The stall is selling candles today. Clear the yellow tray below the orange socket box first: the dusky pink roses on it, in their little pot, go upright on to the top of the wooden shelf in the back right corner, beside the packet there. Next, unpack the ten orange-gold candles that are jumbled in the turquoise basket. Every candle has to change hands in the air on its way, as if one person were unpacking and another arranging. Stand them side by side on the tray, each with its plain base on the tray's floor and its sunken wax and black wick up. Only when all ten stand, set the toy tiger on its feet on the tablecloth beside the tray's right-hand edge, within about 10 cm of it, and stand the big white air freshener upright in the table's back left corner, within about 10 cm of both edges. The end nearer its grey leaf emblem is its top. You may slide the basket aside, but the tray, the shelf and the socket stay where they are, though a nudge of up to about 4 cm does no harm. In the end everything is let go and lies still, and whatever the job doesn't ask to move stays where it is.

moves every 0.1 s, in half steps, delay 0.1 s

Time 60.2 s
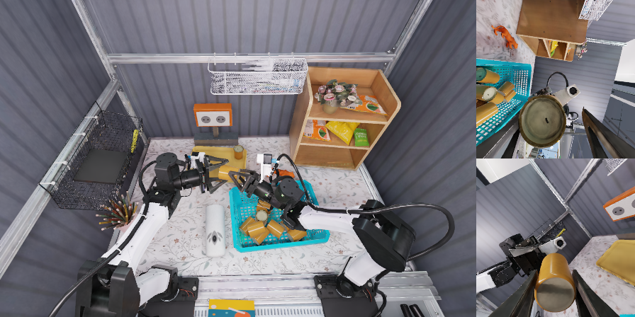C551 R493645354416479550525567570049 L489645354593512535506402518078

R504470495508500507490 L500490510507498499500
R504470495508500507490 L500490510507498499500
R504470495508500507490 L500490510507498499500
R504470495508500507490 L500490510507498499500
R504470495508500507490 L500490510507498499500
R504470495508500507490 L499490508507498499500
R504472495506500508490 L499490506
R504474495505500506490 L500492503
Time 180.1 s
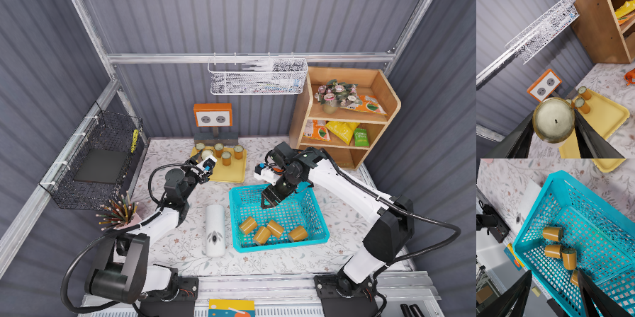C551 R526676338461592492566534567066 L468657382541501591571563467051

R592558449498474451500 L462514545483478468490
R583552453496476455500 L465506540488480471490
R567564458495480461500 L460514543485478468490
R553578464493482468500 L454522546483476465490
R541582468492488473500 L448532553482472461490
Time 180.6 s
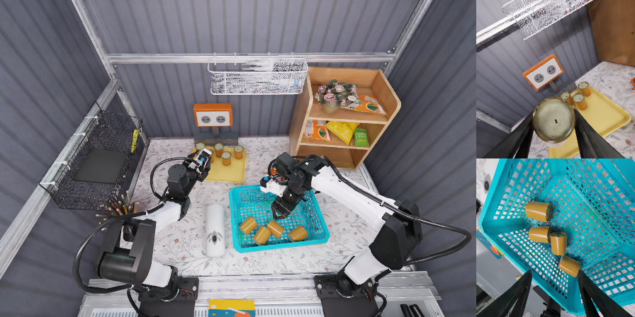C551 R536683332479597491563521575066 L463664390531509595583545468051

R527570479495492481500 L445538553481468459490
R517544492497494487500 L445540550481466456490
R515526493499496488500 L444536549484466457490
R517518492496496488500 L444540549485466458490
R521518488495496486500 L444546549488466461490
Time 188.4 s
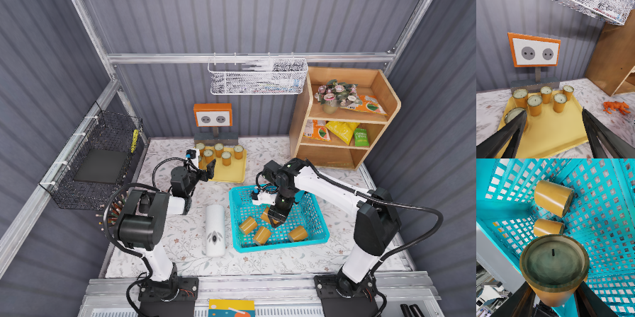C551 R532691328483595473545532583048 L465678395542509591591486460078

R454446523511480550490 L560466433505538491500
R451442525513478553490 L562464427505540491500
R456444524514480550490 L554474433504536492500
R454440528518480552490 L556470426504538492500
R452436530520478555490 L557470420505540494500
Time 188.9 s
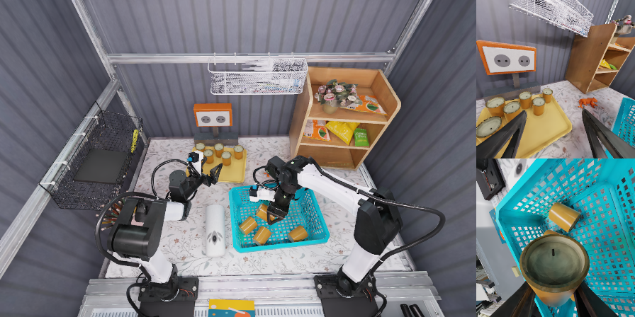C551 R527689330467590471530539587048 L474671385559501581580484442078

R457438526518482549490 L549478426502534496500
R458432528520480552490 L551476420504538495500
R456428529522478554490 L549478414504540495500
R462430527521482550490 L543486421500536497500
R461424528523480553490 L542484414500538497500
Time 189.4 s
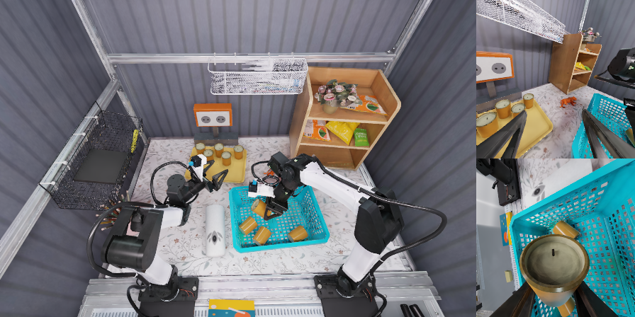C551 R522686334453583472513539591048 L482665374574495567566484426078

R461420531526480556490 L543484408503540498500
R464424528525482552490 L536492416500536497500
R465420530526480553490 L537496411500538500500
R464416528530480555490 L535494405500540500500
R468418525526482550490 L531496413498536501500
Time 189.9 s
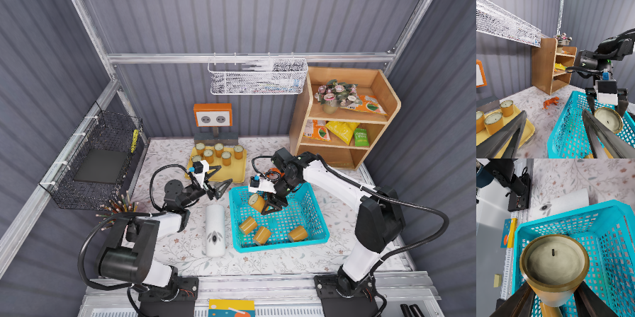C551 R519682337440575473498533594048 L487660361586490550549486414078

R471420525527484548490 L527498411498536501500
R476422521524484544490 L525506415497536502500
R478422520525486542490 L525512415497536502500
R481428518521490537490 L520512434495526504500
R481432515519492534490 L524512449495522504500
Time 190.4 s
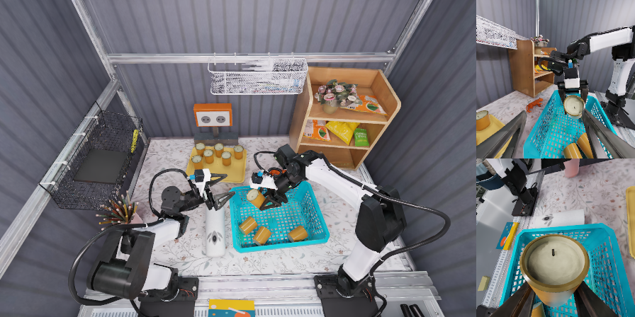C551 R517678340431567474487524596048 L492657348594488532531490406078

R483434513516492531490 L528510458494516502500
R484436512516492528490 L531514465492516503500
R487438513516494528490 L528514471491512505500
R487440513515494526490 L520514477492508503500
R489442511514496525490 L519514485491506505500
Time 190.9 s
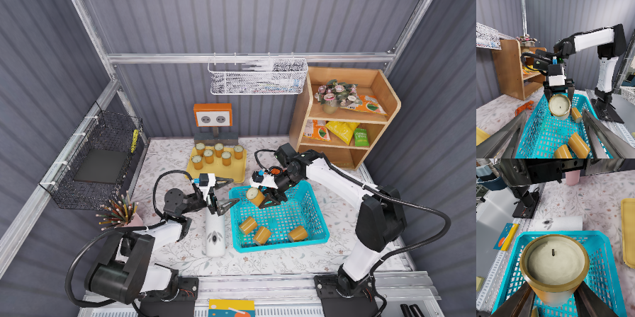C551 R516676341428564474483519597048 L496656342597488523522492403078

R489444509512496521490 L519514492491502505500
R489444509512496521490 L520514500491500505500
R489444509510498523490 L521510504492500503500
R489444509510498523490 L515510506494498502500
R491444507509498521490 L511514507492498503500
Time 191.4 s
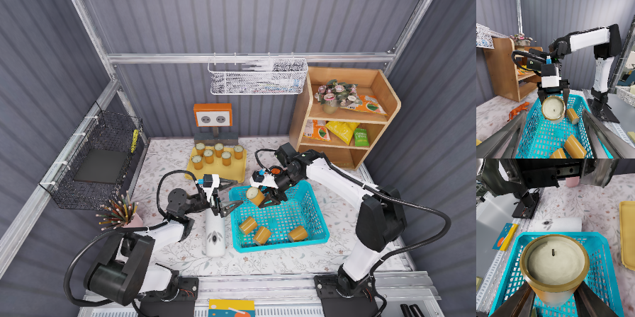C551 R515676341427564474482518597048 L499656341597488520519492402078

R491446507510498520490 L506518505492496503500
R491446507510498520490 L505514504492498503500
R491446507510498520490 L505514504494498505500
R491446507510498520490 L504514502494498505500
R491446507510498520490 L504514502494498505500
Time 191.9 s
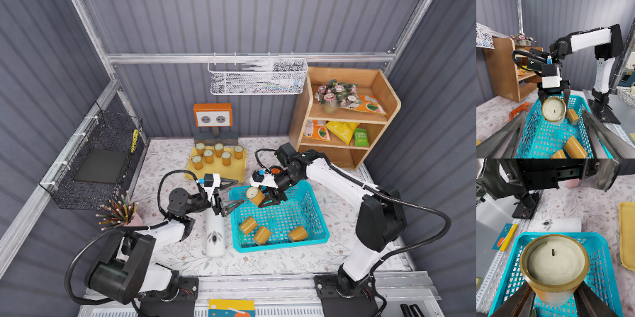C551 R515675341427563475482518597048 L500656341597488520519491402078

R492448506509498518490 L506514501494498505500
R492456503509498515490 L506514501494498505500
R496472501506498511490 L506514501494498505500
R499486498502498506490 L504512502494498505500
R499492498 L506512501494498502500
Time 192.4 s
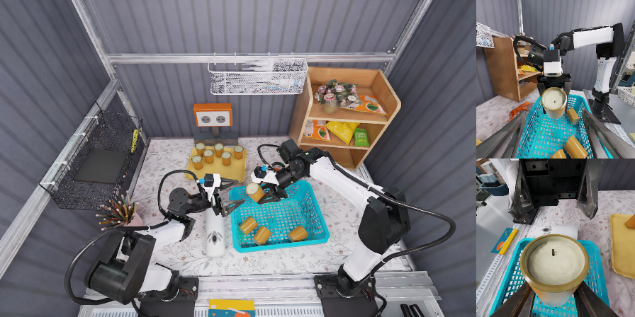C551 R514670342422559476480513597048 L500656341597488521520491402078

R500494500 L506512501494498502500
R500494500 L504512499495500504500
R500494500 L503512500494500505500
R500494500 L503512500494500505500
R499494498 L503512500492500503500
R499494498 L504514499494500505500
R500494500 L504512499494500505500
R500494500 L504512499494500505500
R500496500 L504512499494500505500
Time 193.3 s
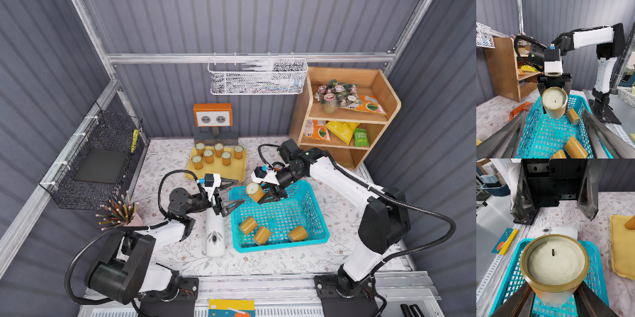C551 R514670342422558476480513597048 L500656341597488521520491402078

R500496500 L503512500495500504500
R500496500 L504512499495500504500
R499496498 L504510499
R500496500 L504510499
R500496500 L504510499
R499496498 L508512501
R500496500 L514516502496500501500
R500496500 L529516505
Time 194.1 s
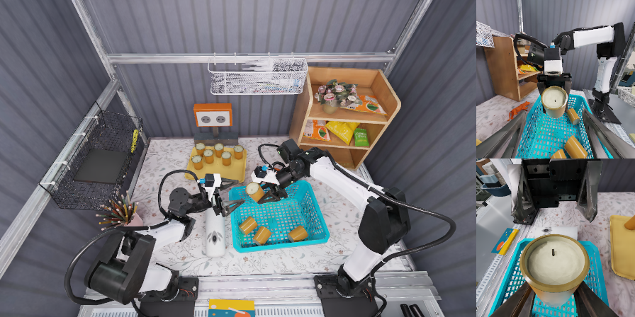C551 R514670342422558476480513597048 L500656341597488521520491402078

R499496498 L539514511496500498500
L538508513
R499496498 L531502514
R500496500 L527500512
R500496500 L523500510
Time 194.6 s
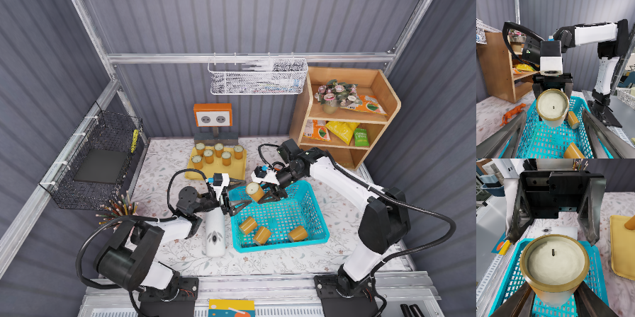C551 R514669342422558476480513597048 L507658342597487519518489402078

L523506510
L517510509
L516512508
L517512509495498504500
L519512508495498504500
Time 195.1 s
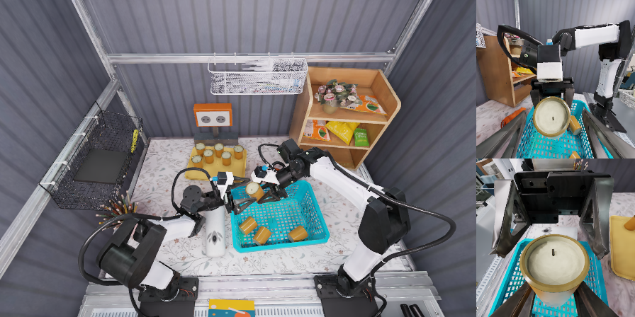C551 R514669342422558476480512597048 L510656343597486519518491402078

L516514508494498505500
L509518505494498505500
L505520506494498505500
L505520506494498505500
L505518506494498505500
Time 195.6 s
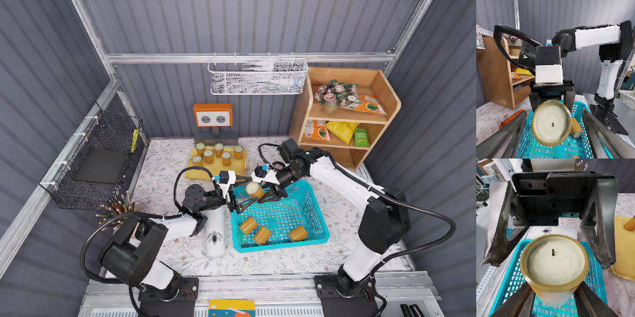C551 R514669342422557476480512597048 L512655343597485519518491402078

L504518505494498505500
L505516504495498504500
L505516504495498504500
L505516504495498504500
L504516502495498504500
L504516502495498504500
L504514502495498504500
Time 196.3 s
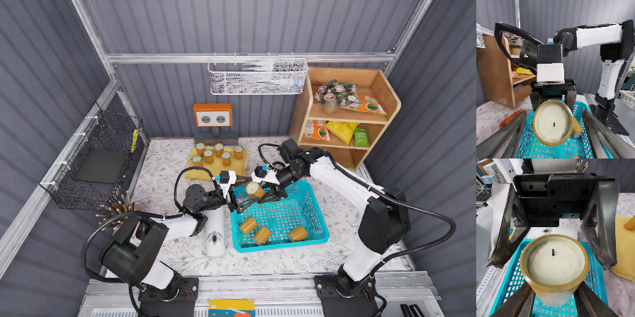C551 R514669342422558476480513597048 L512656343597486520518490402078

L502514503495498504500
L504516502495500504500
L503516500496500505500
L503514500496500505500
L503514500495500504500
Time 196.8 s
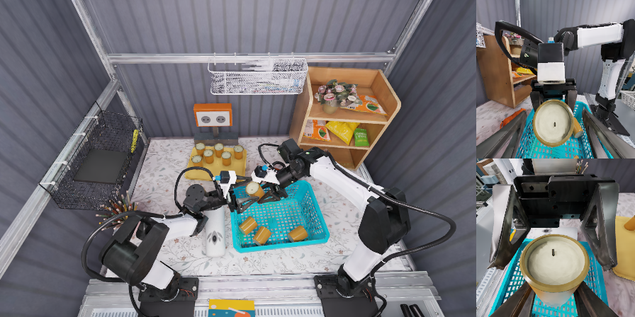C551 R514669342422558476480513597048 L512656344597486520519490402078

L503512500495500504500
L503512500
L503512500
L503512500
L503512500
L503512500
L503510500
L500508500
L500506500
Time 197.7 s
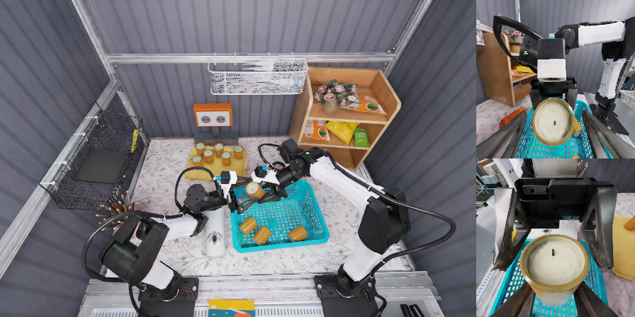C551 R514669342422558476480513597048 L512657344597487520519489402078

hold
hold
hold
L500502500500500500460
L500502500500500500460
L500502500500500500460
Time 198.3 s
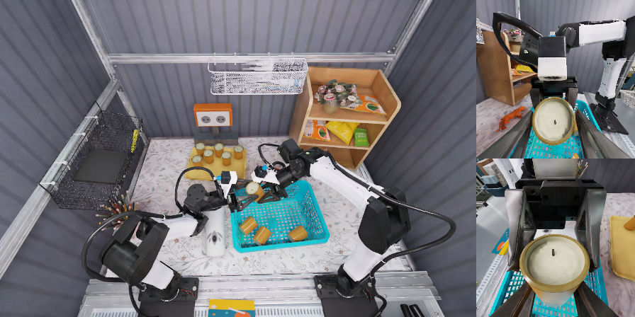C551 R514669342422558476480513597048 L512657344597488520519489402055

L500502500500500500460
L500502500500500500460
L500502500500500500460
hold
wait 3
R500500500500500500525
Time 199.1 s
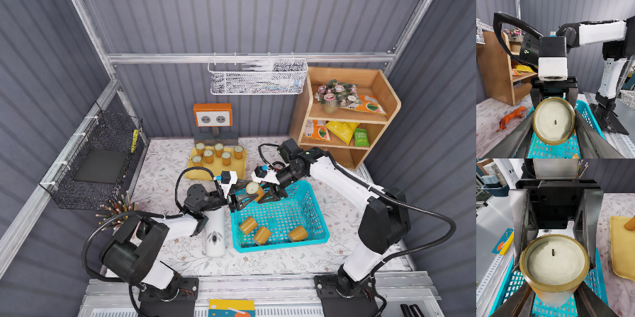C551 R514669342422558476480513597048 L512657344597487520519489402052

R500500500500500500525
R500500500500500500523
R500506500 L498496497
R501512502 L498492497
R501512502 L498492497
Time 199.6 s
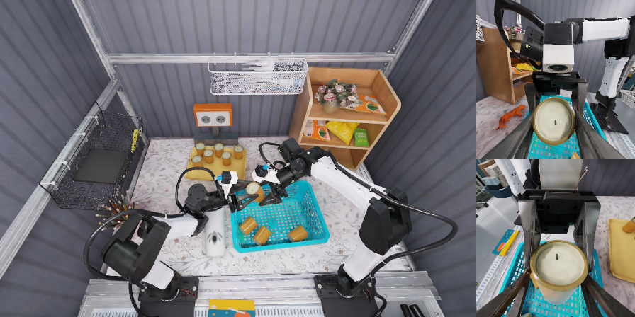C551 R514667342421556476479511597072 L513659344597489521519487403052

R501512502 L498492497
R501512502 L498492497
R511504504 L498492497
R523496507 L498492497
R544482511495502494500 L484494495
R560474512492502493500 L467496493
R552488498478508484500 L462500517500488500490
R536512482464514477500 L462498545498478501490
R517536469455518472500 L470500569497470502490
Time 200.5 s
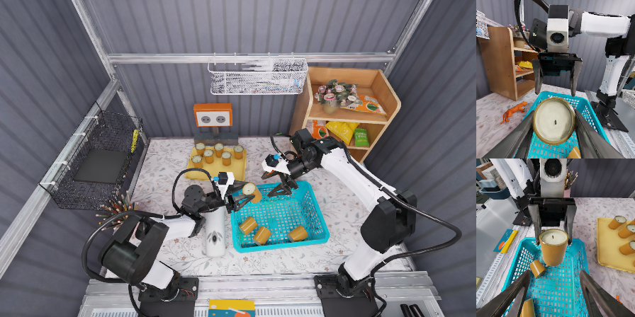C551 R522660347420557481484511598072 L509660345597490524522486403052

R508544471453522468500 L472508588494462505490
R506544478461520469500 L478504583495466504490
R504546476461522469500 L476510590495464506490
R504548476461524467500 L471518593492462509490
R507546477467520470500 L473516582493466508490
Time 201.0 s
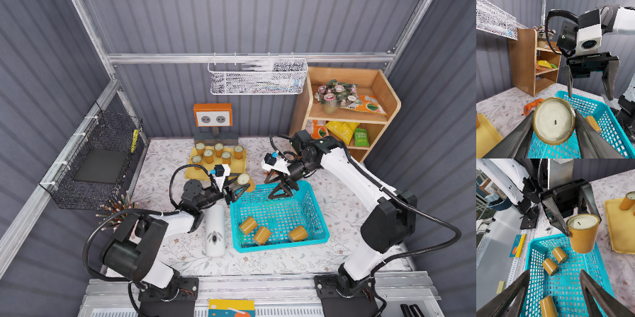C551 R523661344423560478498532595072 L505662358591494542541484410052

R507544477468522469486 L467518584492464509490
R509544475467524467486 L462522588493462511490
R507542477469522471492 L466518577495466509490
R507542477468524469500 L460520579493464511490
R508544478467526467500 L456522580494462512490
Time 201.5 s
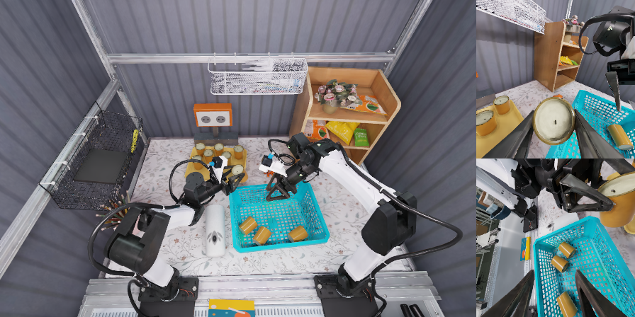C551 R523663341427565477513546588059 L499666370581501559558483420052

R508542481472522471500 L460516572496468511490
R510544480471526469500 L452520572494466512490
R510544480470528468500 L448522573495464514490
R509540483477524470500 L455516563496470511490
R509540483477526470500 L448518566495466514490
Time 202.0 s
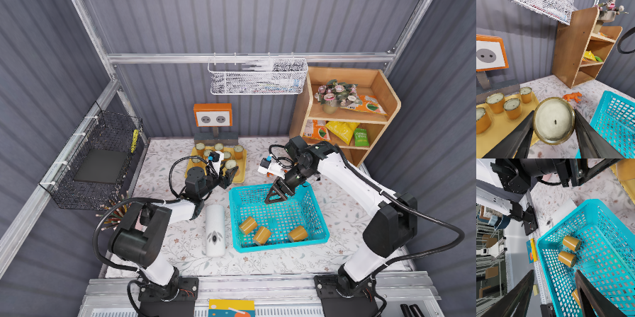C551 R523666338432569476533558575059 L491672383565512575576484436052

R509542483474528467500 L442520568494464515490
R511542484478524472500 L450514559497470512490
R509542485477528470500 L443520560495468516490
R512544483475530468500 L436524557493466518490
R509538485481526472500 L447516549495472514490
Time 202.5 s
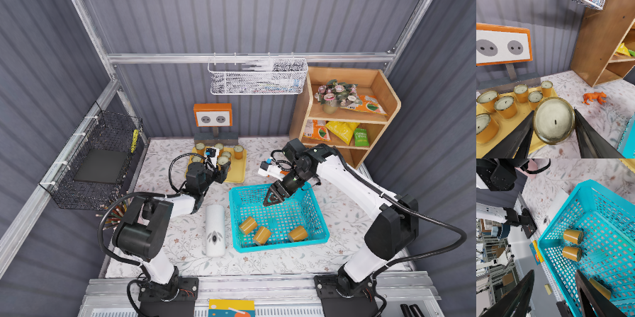C551 R524669336436573476550563560059 L482678392548521585587489453052

R510538487481526472500 L445524553497470515490
R511540489479528470500 L445534556495470516490
R511540489481526472500 L447534556495472516490
R512542486479530470500 L457544556497478512490
R513542485478532469500 L470552556499484508490
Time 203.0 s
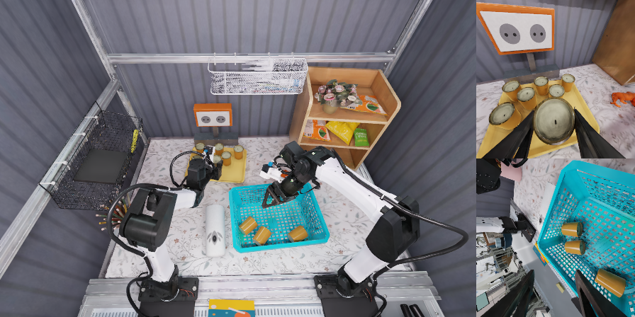C551 R524671334441577477565563543059 L473686400531531590595497469052

R513538487484528472500 L484540548504490505490
R513538487482532471500 L493530546508492501490
R515540486480536468500 L498512547513496497490
R515542486479542466500 L502498552518496497490
R515544486479544463500 L503496546518498497490
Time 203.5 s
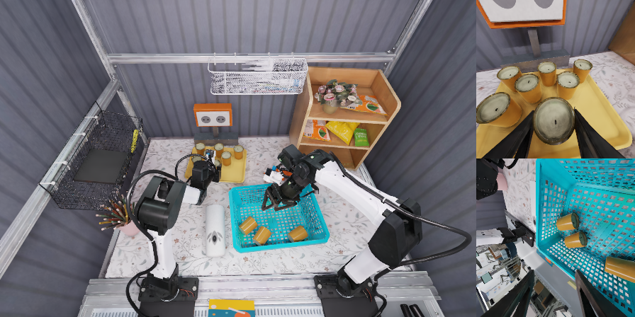C551 R525673332445581478578559521059 L471701405525538589596500474052

R517544487479546463500 L500486533515498496490
R519542488480548465500 L498476527515498496490
R520542490480550465500 L498468524515498496490
R520542490482550464500 L498468524515498496490
R518542491483550465500 L497470522513498497490
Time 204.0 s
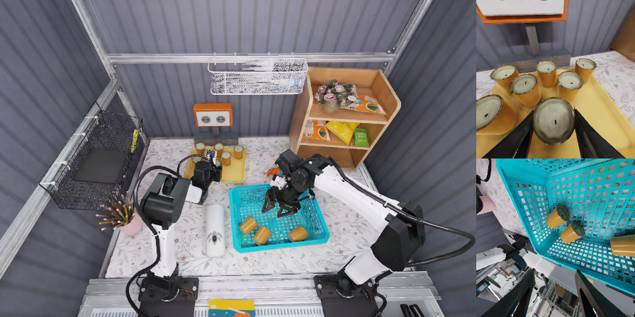C551 R526676329452586480588547491059 L471703408524536590597500474052

R520542490485552464500 L498474520512498496490
R521542491486552465500 L498476520510498497490
R522540493487552467500 L498476520510498497490
R522542496489554466500 L498476520510498497490
R522546496489554466500 L498476520510498497490
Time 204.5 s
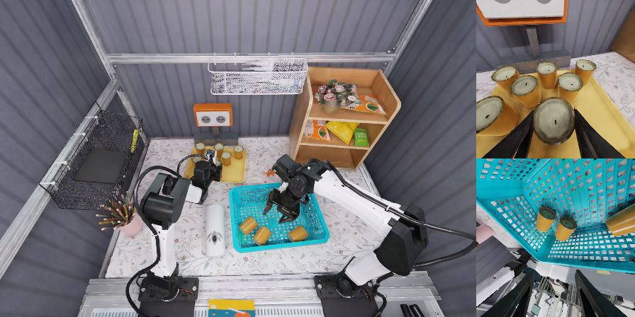C551 R527678326459590483586532460059 L471703408524536590597500474052

R516556498494542472500 L498476520510498497490
R513562500497530477500 L498478517510498497490
R510560503501520482500 L496488511506500498490
R505554506503512485500 L496496505
R505548506505508486500
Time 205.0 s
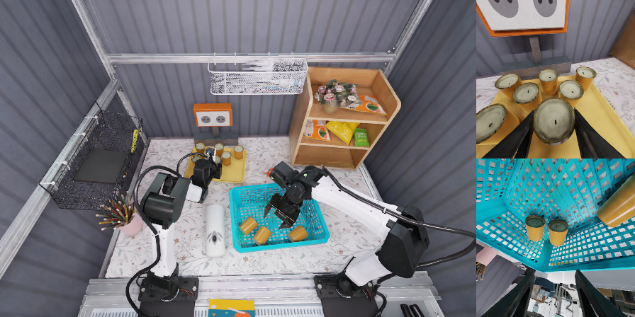C551 R527684325464592485578521441059 L471700410524532592597500475052

R506546505505506486500
R508546504502502486500
R508548504502502486500
R507550502502500486500
R510552500501500484500
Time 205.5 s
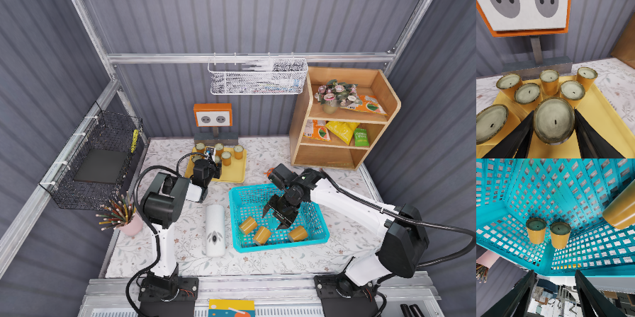C551 R526686326463592487576522439059 L471700410524532592597500475052

R510548500501500484500
R511542501501500484500
R513542500501500484500
R514542499499500483500
R513542497499500483500
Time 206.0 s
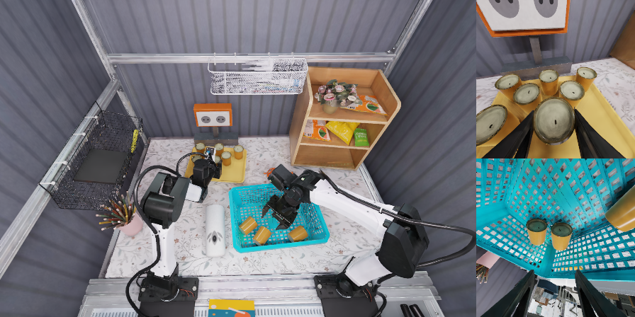C551 R526688326462592488576523439059 L471700410525532592597500474052

R513542497499500483500
R513542497499500483500
R514542499499500483500
R514542499499500483500
R516542498499500483500
R516542498499500483500
R516542498499500483500
R514542499499500483500
R514540499499500483500
R513536500501498484500
R510528500501498489500
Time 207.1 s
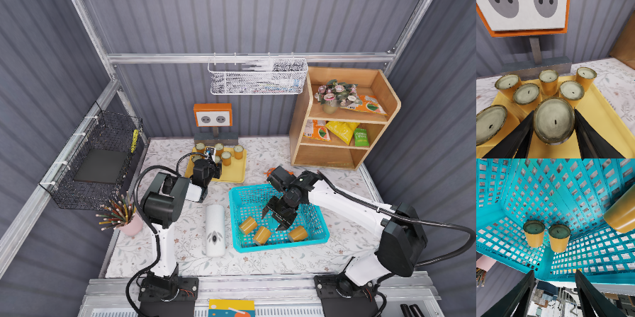C551 R526689326464592487576521439059 L471700410525532592597500474052

R510526500501498489500
R512526499501498489500
R512526499501498489500
R512526499501498489500
R509524498500498490500
R509524498500498490500
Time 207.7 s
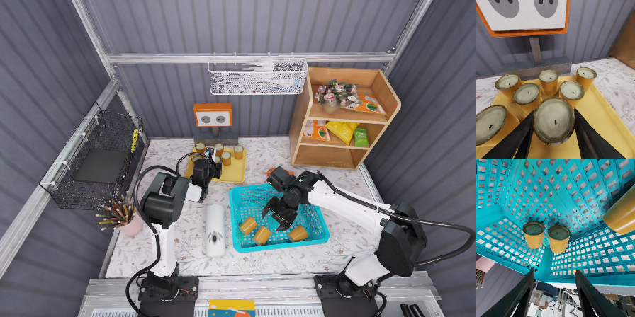C551 R526690326464593487576521439059 L471700410525532592597500474052

R509524498500498490500
R509524498500498490500
R510524500501498489500
R507538499500500490500 L501512504
R503550500500500490500 L503524510
R496572501499500493500 L503532513
R490586503499500493500 L504534512
R486586505 L503522510
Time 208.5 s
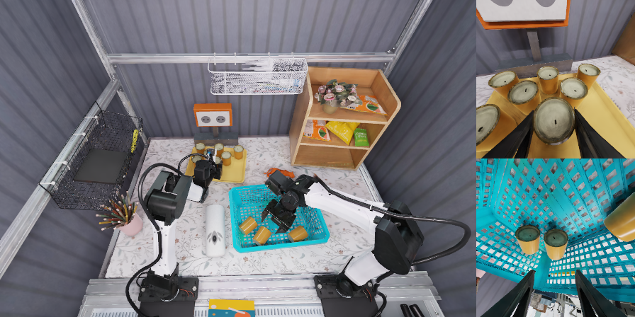C551 R526696325467593486577518439059 L472704412525533591597500474052

R485578509 L503514510
R486562511506502498500 L502510506
R487554510506502498500 L500510500
R492546509506502498500 L500512497497498500514
R493542508 L499512496496498501509
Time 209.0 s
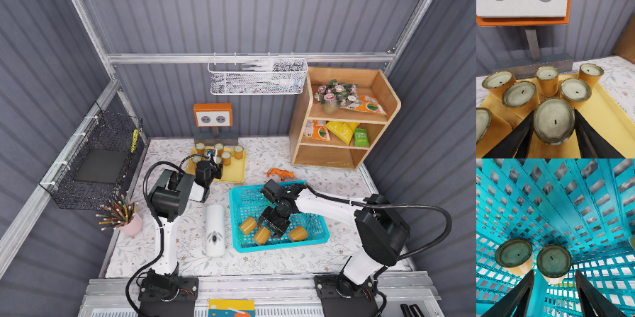C551 R523708325467593486577518439059 L472706414525530592597500474052

R499532506 L499512496496498501508
R502524503 L498516494
R506518501501502494500 L496510485493498501500
R507518499499502493500 L494500476493498501500
R507516499499500493500 L490486465493498501500
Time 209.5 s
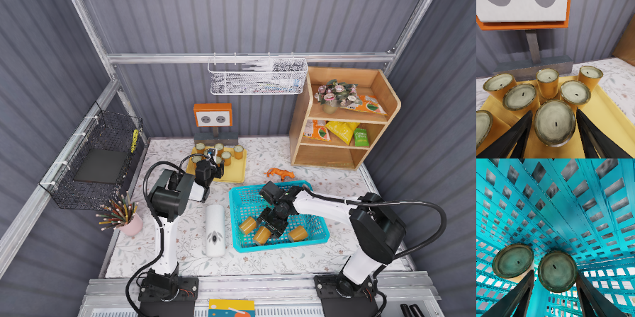C551 R522711326466593487576520439059 L472705414525529593597500474061

R506516498499500493500 L487472454493498501500
R507516499501500494500 L491470459493498501500
R507516499501500494500 L491472462493498501500
R507516499501500494500 L489490460490498503500
R506516498501500494500 L488506456485498504500
